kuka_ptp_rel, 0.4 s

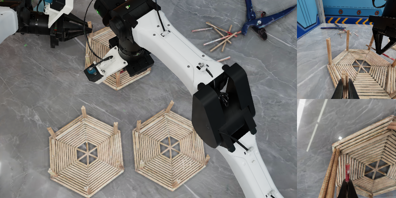R joints 37 144 132 -75 0 -84, 397 -6 44, 4 3 -100, 86 51 5, 4. L joints -4 150 111 -32 79 68, 501 102 54, -1 -98 -18, -100 1 3, 9. Camera 0 2 875, 35 -6 -94, -2 -100 5

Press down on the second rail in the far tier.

R: PTP_REL {A1 0.00, A2 0.13, A3 -0.15, A4 0.06, A5 0.02, A6 0.05}
R: GRIP(0.7)
L: GRIP(6.1)
